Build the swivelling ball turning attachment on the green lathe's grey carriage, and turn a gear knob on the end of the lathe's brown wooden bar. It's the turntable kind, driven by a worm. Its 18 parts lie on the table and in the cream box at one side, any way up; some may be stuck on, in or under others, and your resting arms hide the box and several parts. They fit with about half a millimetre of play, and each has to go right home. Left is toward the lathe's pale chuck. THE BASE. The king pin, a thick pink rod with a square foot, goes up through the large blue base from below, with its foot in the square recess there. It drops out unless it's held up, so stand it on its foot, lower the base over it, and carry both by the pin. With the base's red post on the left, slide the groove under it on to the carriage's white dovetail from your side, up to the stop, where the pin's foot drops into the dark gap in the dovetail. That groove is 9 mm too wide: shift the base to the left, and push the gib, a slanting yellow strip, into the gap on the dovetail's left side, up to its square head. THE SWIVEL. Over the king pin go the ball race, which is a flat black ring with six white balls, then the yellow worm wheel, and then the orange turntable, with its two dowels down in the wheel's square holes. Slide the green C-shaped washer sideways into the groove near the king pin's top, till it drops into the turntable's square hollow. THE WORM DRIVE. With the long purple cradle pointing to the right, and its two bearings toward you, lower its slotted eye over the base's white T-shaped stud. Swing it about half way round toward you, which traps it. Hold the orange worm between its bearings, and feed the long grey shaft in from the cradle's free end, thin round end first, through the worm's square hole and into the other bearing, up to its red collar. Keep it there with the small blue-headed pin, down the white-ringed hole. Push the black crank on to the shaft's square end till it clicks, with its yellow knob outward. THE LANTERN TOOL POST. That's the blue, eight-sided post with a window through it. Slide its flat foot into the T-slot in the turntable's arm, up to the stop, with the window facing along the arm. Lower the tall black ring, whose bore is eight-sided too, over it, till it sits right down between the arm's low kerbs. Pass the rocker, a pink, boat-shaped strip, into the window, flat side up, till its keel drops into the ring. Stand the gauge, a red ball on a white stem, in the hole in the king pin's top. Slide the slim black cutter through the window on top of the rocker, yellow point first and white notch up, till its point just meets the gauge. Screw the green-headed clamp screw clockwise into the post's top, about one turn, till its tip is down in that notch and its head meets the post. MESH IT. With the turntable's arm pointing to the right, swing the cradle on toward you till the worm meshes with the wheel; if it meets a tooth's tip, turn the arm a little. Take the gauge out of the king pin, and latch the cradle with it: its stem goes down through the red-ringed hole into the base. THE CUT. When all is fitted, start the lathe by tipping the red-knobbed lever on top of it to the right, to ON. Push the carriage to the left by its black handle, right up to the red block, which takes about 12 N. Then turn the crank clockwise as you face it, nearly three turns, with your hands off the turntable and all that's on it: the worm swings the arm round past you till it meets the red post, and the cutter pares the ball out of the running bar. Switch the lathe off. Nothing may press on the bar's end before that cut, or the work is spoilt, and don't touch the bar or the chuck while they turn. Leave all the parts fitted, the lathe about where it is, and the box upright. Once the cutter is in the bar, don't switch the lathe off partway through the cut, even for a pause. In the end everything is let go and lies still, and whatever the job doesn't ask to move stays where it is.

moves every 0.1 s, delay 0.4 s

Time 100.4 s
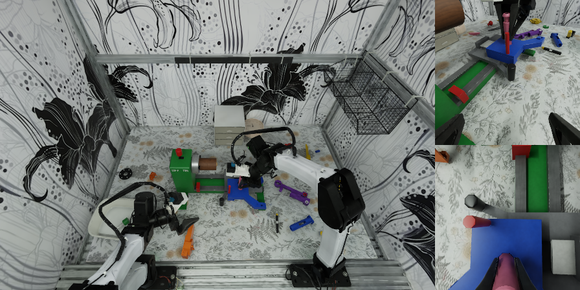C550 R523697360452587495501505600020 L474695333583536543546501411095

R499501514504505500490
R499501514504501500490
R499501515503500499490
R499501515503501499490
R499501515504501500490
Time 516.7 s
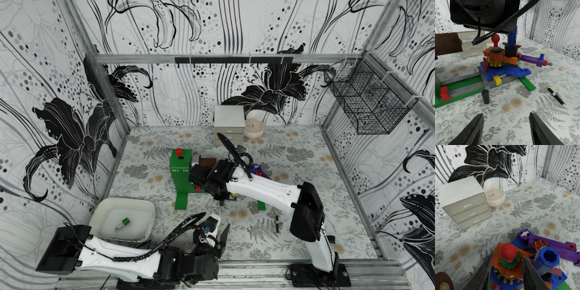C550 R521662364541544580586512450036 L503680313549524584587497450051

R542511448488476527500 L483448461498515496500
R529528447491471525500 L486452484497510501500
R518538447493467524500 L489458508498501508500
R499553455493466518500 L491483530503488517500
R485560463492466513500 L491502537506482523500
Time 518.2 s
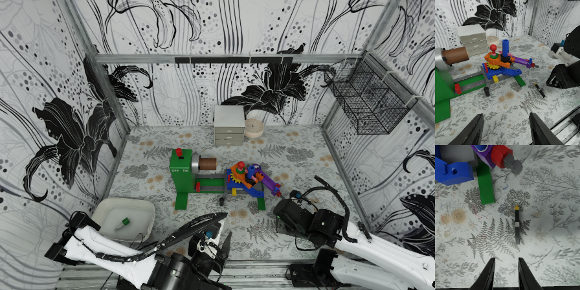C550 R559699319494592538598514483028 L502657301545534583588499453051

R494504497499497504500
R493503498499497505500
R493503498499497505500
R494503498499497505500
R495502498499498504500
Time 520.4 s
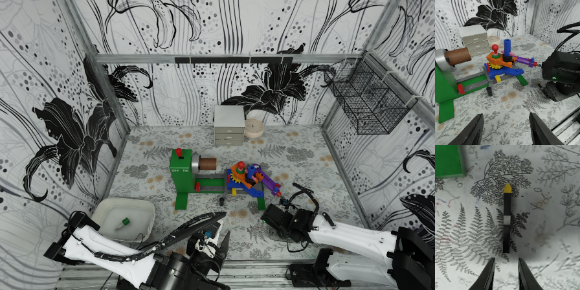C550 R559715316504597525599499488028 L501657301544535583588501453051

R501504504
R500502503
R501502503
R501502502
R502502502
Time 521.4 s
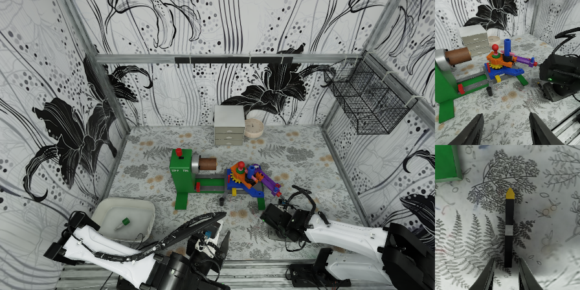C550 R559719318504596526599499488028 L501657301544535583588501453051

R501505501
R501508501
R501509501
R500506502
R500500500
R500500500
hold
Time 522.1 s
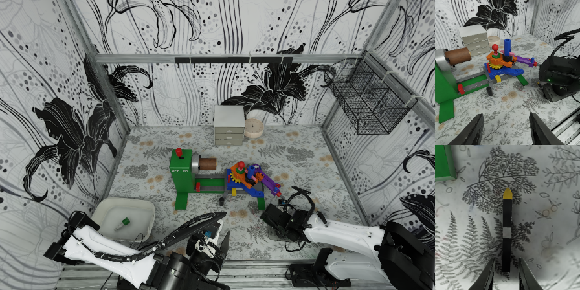C550 R560720318504597526599499487028 L501657301544535583588501453051

hold
R500500499500500500472
R500500499500500500472
R500500499500500500490
R500500499500500500494
R500501499500500500494
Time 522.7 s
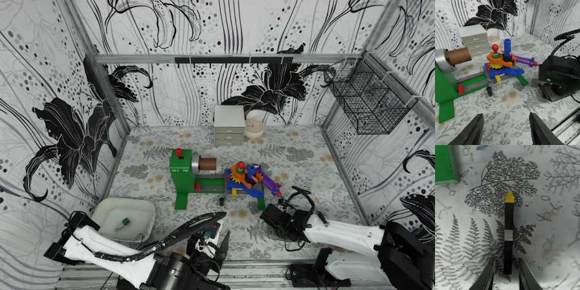C550 R559720319504596527599499488028 L501657301544535583588501453051

R500501499500500500494
R499495499
R500490499
R500475500
R499461501
R497464502
R499477500
R504493496
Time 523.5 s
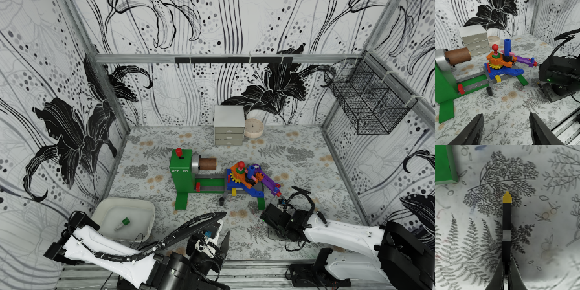C550 R560719318505596526599498488007 L501657301544535583588501453051

R504496497
R500496499
R498495501
R497495502
R497496503
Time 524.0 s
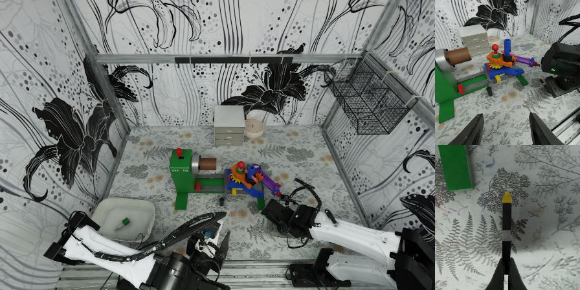C550 R559711319504596527599499488007 L501657301544535583588501453051

R498497502
R499499501
hold
hold
hold
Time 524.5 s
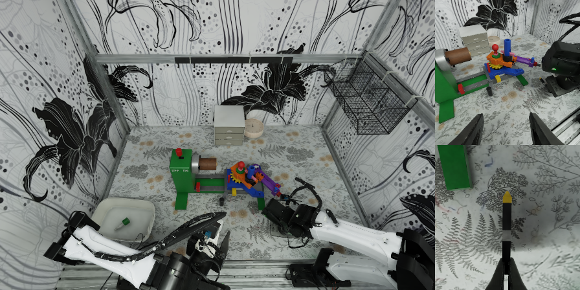C550 R560710319505596527599498488007 L501657301544535583588501453051

R493486495499492500494
R487473490499484500494
R481453488498472500494
R481443485496463498494
R484444499495460495494
R487451511495459493494
R492466525495463492494
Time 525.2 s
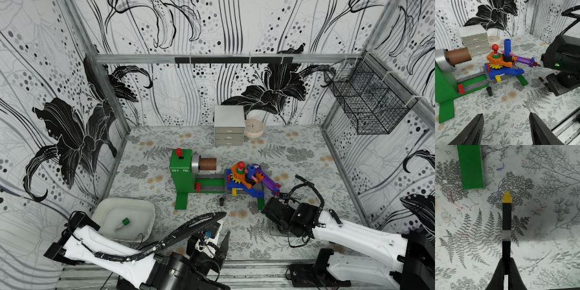C550 R556704318501596528600501495007 L501657301544535583588501453051

R495477533496467493494
R497486531497471495494
R497488529498474497494
R497492521499478498494
R497495517499482499494
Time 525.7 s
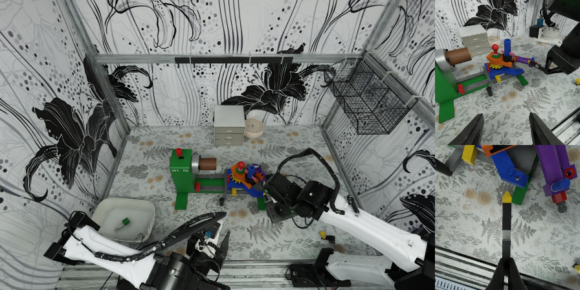C550 R549680326489596526594501535007 L501657301544535583588501453051

R497499513499486500494
R497501512499489500494
R495506511498492500494
R493511510498493501494
R493510507498495501494
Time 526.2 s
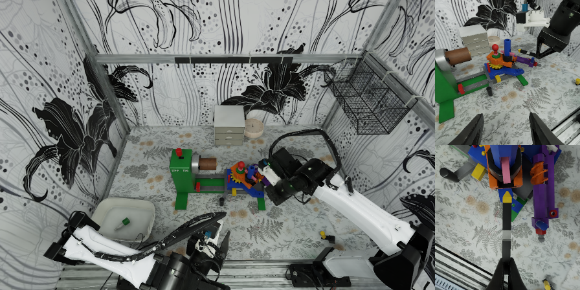C550 R549675337487596524584498555007 L501657301544535583588501453051

R494508506499497502494
R495506504
R495506503
R496506503
R496506503
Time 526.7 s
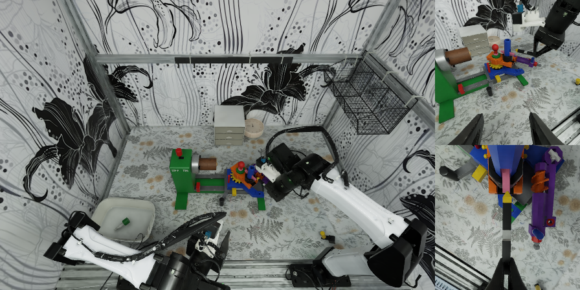C550 R549675340486596522578497562007 L501657301544535583588501453051

R497507502
R498506501
R499505499
R500502499
hold
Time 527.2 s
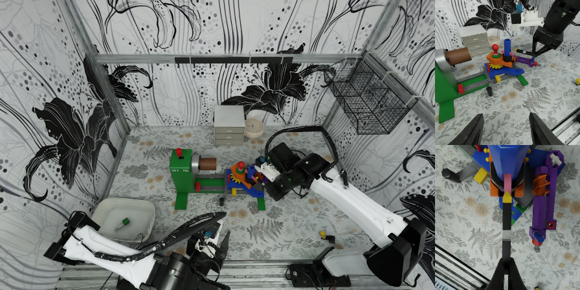C550 R548675341484596522578498563007 L501657301544535583588501453051

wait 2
R500501502
R498502505
R497502507
R495500508
R496497507
R497495505
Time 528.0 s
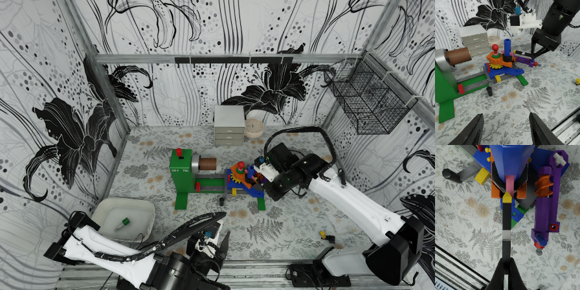C550 R547677341484596521577499563007 L501657301544535583588501453051

R497494505
R498494504
R497494504
R498494504
R498494503
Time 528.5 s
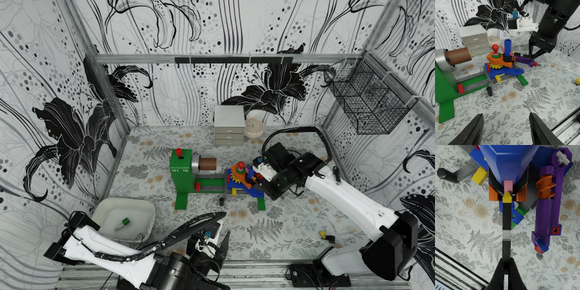C550 R547679343485597520578499563007 L501657301544535583588501453051

R499496501
R500498501
hold
hold
hold
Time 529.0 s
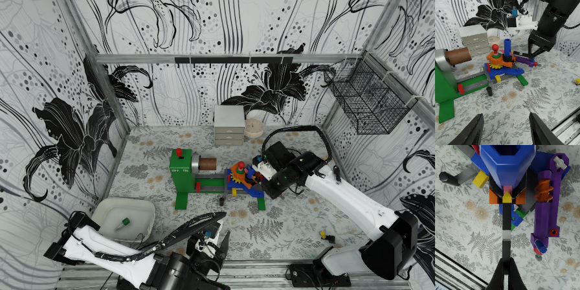C550 R546678343484597521577499563007 L501657301544535583588501453051

R499499501
R498500503
R496500504
R496501504
R496501504
R496500504
R497500503
R497500502
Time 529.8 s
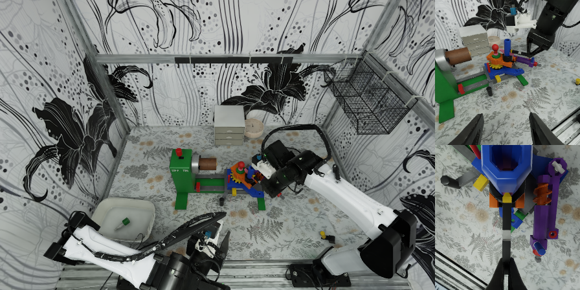C550 R546677345484596521577499563007 L501657301544535583588501453051

hold
hold
R498500501
R497500502
R496500504
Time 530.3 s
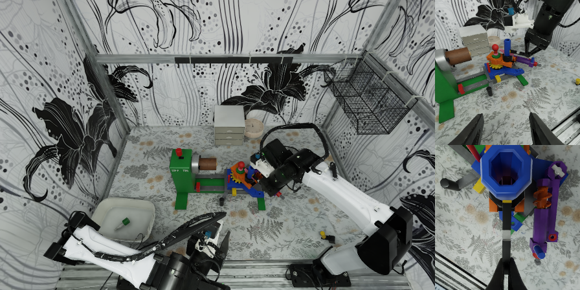C550 R545677346484596521577499563007 L501657301544535583588501453051

R494500506
R495500505
R495500506
R495500506
R496500505
R495500506
R495500506
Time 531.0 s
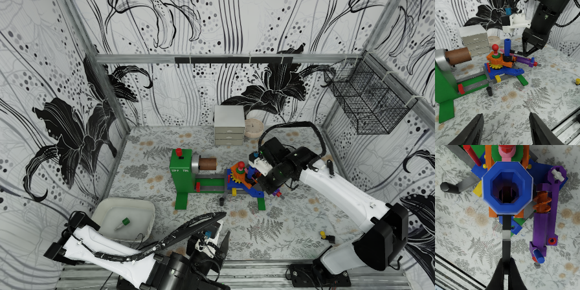C550 R544677347484597521577499563007 L501657301544535583588501453051

R495500506
R495501505
R495501506
R496502505
R495502505
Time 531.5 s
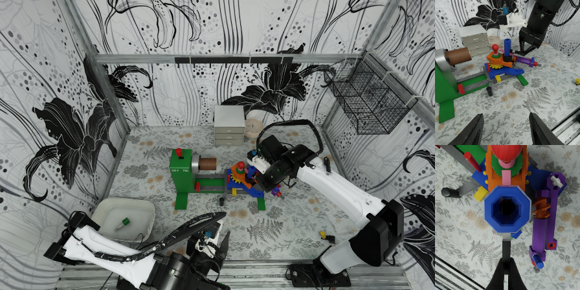C550 R542677350484596521577500563007 L501657301544535583588501453051

R495502505
R494502507
R494502507
R494503506
R494503506
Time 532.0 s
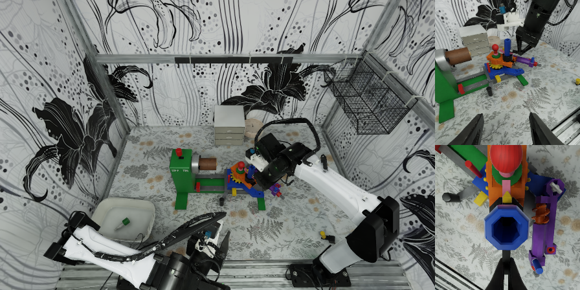C550 R540677352483596521577500563007 L501657301544535583588501453051

R495503504
R496503502
R498503500
R498503500
R498503500
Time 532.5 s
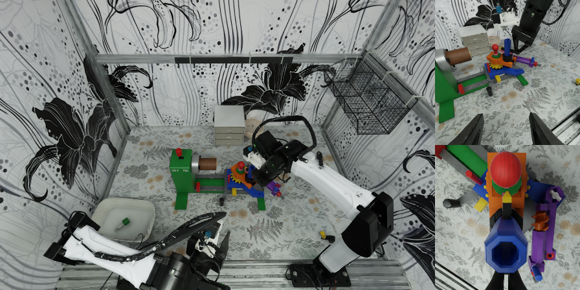C550 R539677354483596521577500564007 L501657301544535583588501453051

R498503500
R499503499
R499502499
R500502499
R500502499
R500502499
R500502499
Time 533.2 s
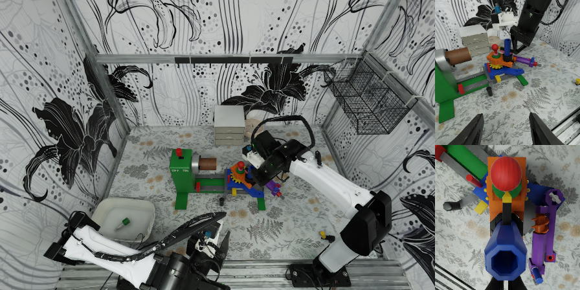C550 R538677355483596522578499563007 L501657301544535583588501453051

R500502499
R500502499
R500502499
R501502499
R501502500
R501502500
R501502500
R500500500
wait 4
R500500500500500500514
R500500500500500500511
R500500500500500500508
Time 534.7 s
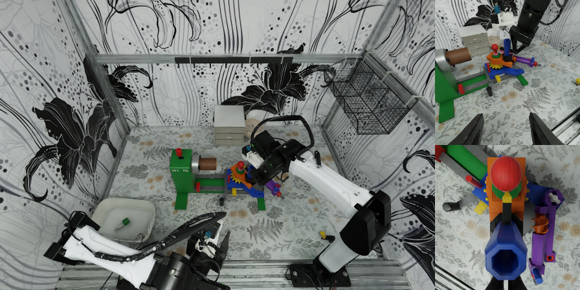C550 R538677355484596522578499563007 L501657301544535583588501453051

R501495499
R501493499
R501493499
R502486497
R504479495
R505473494
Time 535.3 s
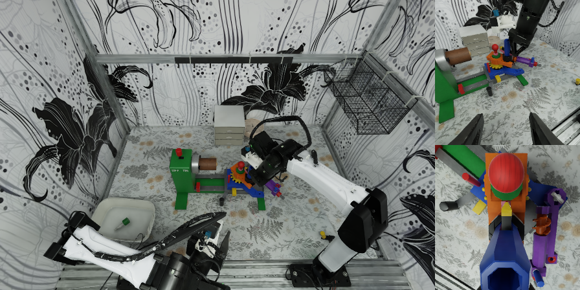C550 R538679355485597520578499563018 L501657301544535583588501453051

R505469494503500502500
R504476495
R504485495
R503492497
R502494498
R501493499
R501493500
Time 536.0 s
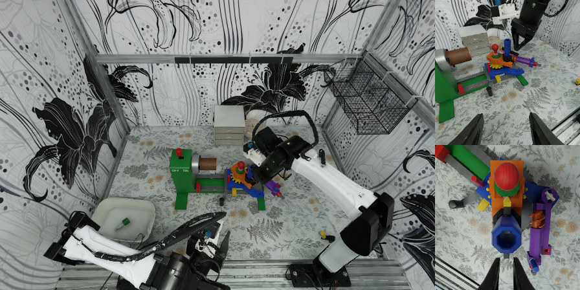C550 R538672354484596522578499563018 L501657301544535583588501453051

R500493500
R500494501
R500496501
hold
hold
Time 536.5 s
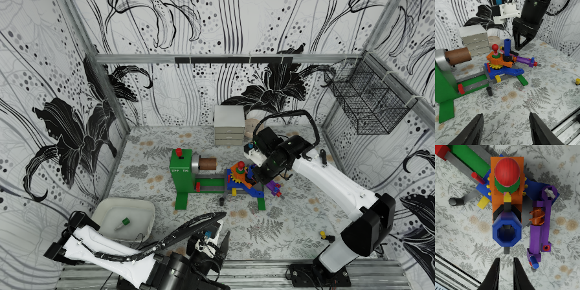C550 R539672353484597521578499563018 L501657301544535583588501453051

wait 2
R499506502504500503500
R498510503509500507500
R498510503508500506500
R495509507510499508500
R491507512511499509500
